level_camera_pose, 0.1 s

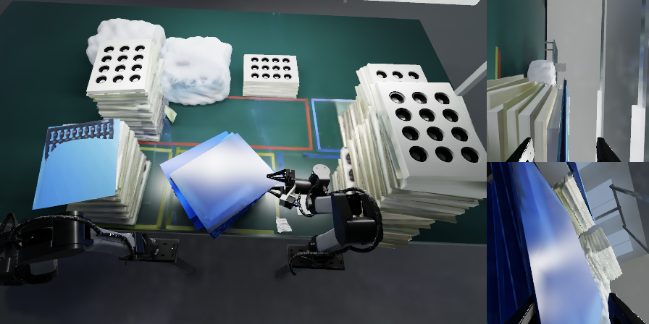R 115 840 368, -99 5 13, 2 -88 47, 59. L -692 787 212, -37 -1 93, -2 -100 -1, 54. Camera 1142, 2 88 48, 100 -2 0
R529710342401505513502412547059 L327697303463499593498400499054

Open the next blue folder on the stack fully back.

R528704345401505511502417556058
